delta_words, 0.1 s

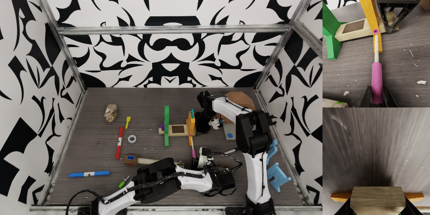R 190 853 540, -25 97 -1, 3 0 -100, 60. L 161 853 365, -15 49 86, 97 24 3, 15. Camera 882, 0 78 63, 100 0 0

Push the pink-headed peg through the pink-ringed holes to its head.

R right 0 tipaway 0 close 14 L left 2 down 1 tipaway 0 close 15
